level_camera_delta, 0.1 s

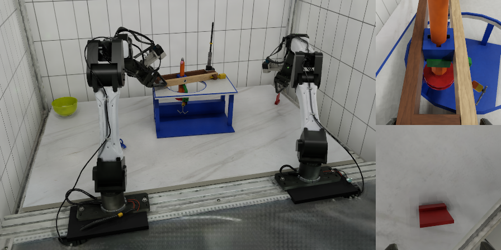R 420 601 1423, -14 95 29, 54 -17 83, 65. L -106 483 1214, 73 55 41, 45 6 -89, 63. Camera 685, 0 49 87, 100 0 0

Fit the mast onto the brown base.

R500500500500500500501 L511499484496524491459
